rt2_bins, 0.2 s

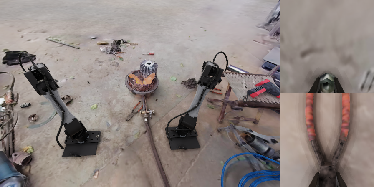R 383 -654 16, -14 -38 -91, -95 30 2, 25. L 400 651 17, 6 22 -97, 95 -31 -1, 22. Camera -256 0 715, 65 -7 -76, -7 -100 3

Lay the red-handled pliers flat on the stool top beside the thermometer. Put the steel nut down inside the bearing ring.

0 120 132 143 129 130 128 223 114 114 142 128 134 115 224
